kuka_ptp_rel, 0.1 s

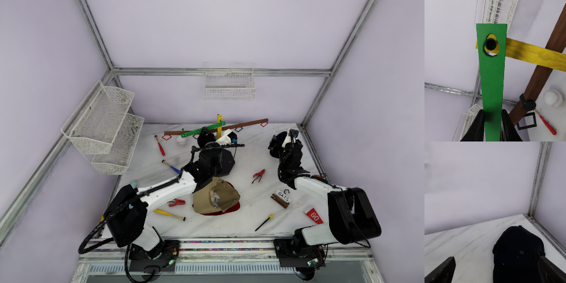R joints 10 82 39 34 24 8, 435 -293 212, 96 -24 -17, -25 -97 -5, 92. L joints -48 87 61 27 -59 76, 382 92 330, 98 18 0, 4 -24 -97, 19. Camera -130 74 885, 64 -2 -77, -1 -100 1

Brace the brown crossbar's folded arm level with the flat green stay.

L: PTP_REL {A1 0.01, A2 0.03, A3 0.06, A4 -0.02, A5 0.01, A6 -0.01}
L: GRIP(6.4)
